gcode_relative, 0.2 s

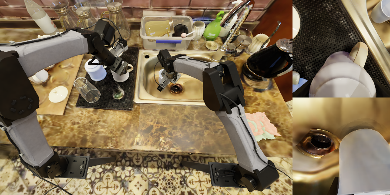R 509 -132 82, 35 -21 -91, 62 79 5, 8. L 458 169 238, 30 -19 -93, -54 -84 0, 90. Camera 56 0 734, 43 3 -90, 4 -100 -2

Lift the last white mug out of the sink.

T1 G91 G1 X0.0 Y0.0 Z0.0 A0.0 B0.0 C0.0 S0.0
T2 G91 G1 X-0.5 Y0.3 Z0.5 A0.1 B0.2 C0.0 S92.0
